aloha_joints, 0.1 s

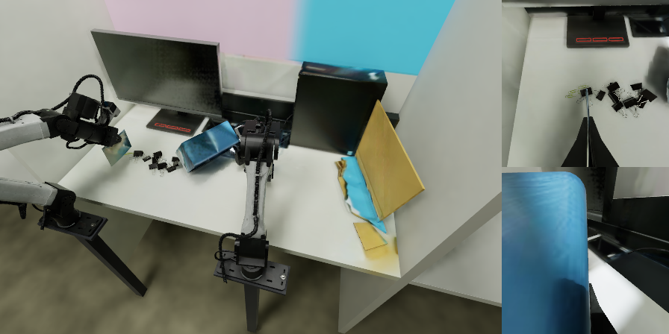R joints 9 128 50 63 -49 -8, 447 -113 49, 51 84 -17, 85 -53 -5, 2. L joints -11 59 40 -33 -4 -7, 281 270 135, 62 -5 -78, -5 -100 2, 2. Camera -280 -387 767, 65 18 -74, 26 -96 0
[-0.184, 1.022, 0.704, -0.583, -0.072, -0.121, 0.03, 0.154, 2.238, 0.878, 1.094, -0.849, -0.147, 0.03]

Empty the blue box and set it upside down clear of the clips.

[-0.185, 1.027, 0.707, -0.537, -0.117, -0.140, 0.00, 0.155, 2.252, 0.881, 1.157, -0.887, -0.151, 0.00]
